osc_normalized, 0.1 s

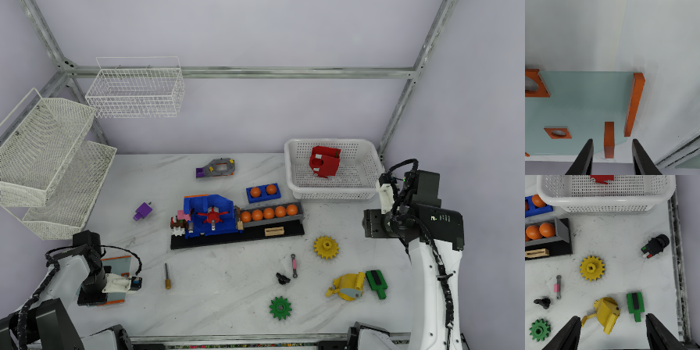R 248 -345 269, 51 0 -86, 0 -100 0, 58. L 156 414 31, -4 25 -97, -99 -14 0, 34. Camera -120 -41 891, 65 -2 -76, -2 -100 1

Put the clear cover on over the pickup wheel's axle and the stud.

[0.000, 0.000, 0.000, 0.000, 0.000, 0.000, -0.26, -0.002, 0.004, -0.001, 0.000, 0.000, 0.000, 0.31]
